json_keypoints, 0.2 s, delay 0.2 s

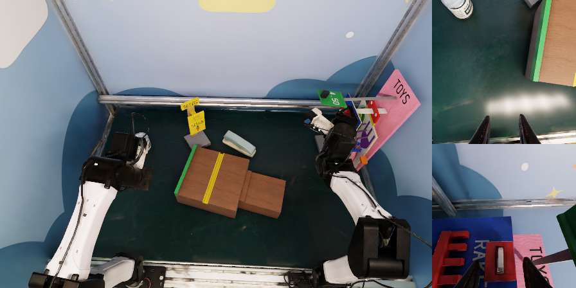R 475 -380 311, 88 -47 -2, 0 -3 100, 45. L 250 273 236, 38 -3 -93, -10 -100 0, 33. Camera -100 17 963, 56 4 -83, 4 -100 -1
{"right": {"points": [369.1, -324.2, 312.8, 475.0, -379.4, 278.1, 475.1, -381.6, 343.2]}, "left": {"points": [205.3, 276.5, 346.7, 247.8, 246.1, 235.4, 252.9, 299.0, 235.6]}}

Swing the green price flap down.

{"right": {"points": [356.5, -319.9, 309.6, 461.5, -375.8, 272.7, 462.6, -378.1, 339.1]}, "left": {"points": [205.3, 276.6, 346.6, 247.7, 245.8, 235.4, 252.9, 299.1, 235.5]}}
